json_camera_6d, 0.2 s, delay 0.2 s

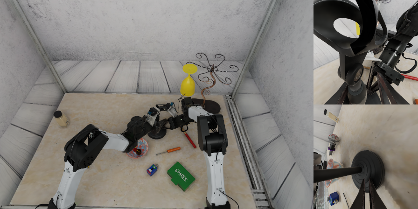R 44 127 1034, -79 38 49, 53 -1 85, 9. L 23 71 967, 71 -44 55, 70 55 -46, 47. Camera 895, -1 -66 -75
{"right": {"position": [0.044, 0.127, 1.034], "rotation": [-0.327, -0.926, 0.189, 0.526, -0.012, 0.850], "gripper": 0.009}, "left": {"position": [0.023, 0.071, 0.967], "rotation": [0.107, -0.711, -0.695, 0.696, 0.552, -0.458], "gripper": 0.047}}

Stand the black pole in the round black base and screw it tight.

{"right": {"position": [0.044, 0.146, 1.047], "rotation": [-0.337, -0.913, 0.232, 0.541, 0.014, 0.841], "gripper": 0.009}, "left": {"position": [0.014, 0.070, 0.971], "rotation": [0.080, -0.724, -0.686, 0.748, 0.499, -0.439], "gripper": 0.048}}
